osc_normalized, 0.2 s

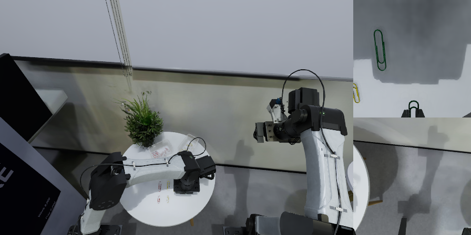R 270 -352 312, 49 -1 -87, 0 -100 1, 92. L 162 -53 64, 7 0 -100, 0 -100 0, 7. Camera -123 -11 806, 70 0 -72, 1 -100 1

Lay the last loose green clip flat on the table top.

[0.000, 0.000, 0.000, 0.000, 0.000, 0.000, -1.00, -0.057, 0.136, -0.133, -0.019, -0.006, -0.002, 0.96]
